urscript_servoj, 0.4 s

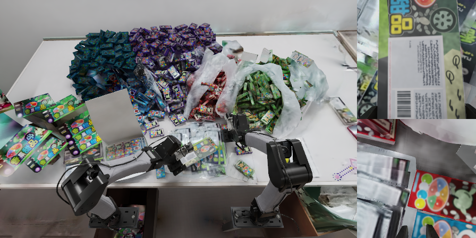R joints 9 101 52 -7 -4 0, 399 -234 24, 52 15 -84, 19 -98 -6, 21. L joints -49 91 51 -17 6 13, 241 17 60, 28 -45 -85, -89 -46 -5, 86. Camera -96 4 917, 56 2 -83, 0 -100 -3
servoj([0.1498, 1.7584, 0.8993, -0.1288, -0.0626, -0.0082]) # right
rq_move(196) # right
servoj([-0.8588, 1.5915, 0.8900, -0.2989, 0.0992, 0.2209]) # left
rq_move(17) # left

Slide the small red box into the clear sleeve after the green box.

servoj([0.1234, 1.7480, 0.9053, -0.0371, 0.0194, 0.0094]) # right
rq_move(199) # right
servoj([-0.8588, 1.5915, 0.8900, -0.2990, 0.0983, 0.2187]) # left
rq_move(46) # left
